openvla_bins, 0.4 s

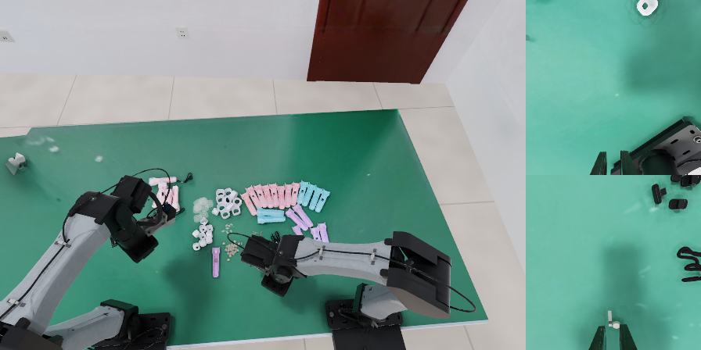R 42 290 825, -6 50 86, 48 -74 47, 12. L -303 194 766, 0 53 85, 75 56 -35, 12. Camera 900, 0 -52 -85

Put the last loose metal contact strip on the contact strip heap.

131 133 131 126 131 124 36 128 128 128 128 128 128 32
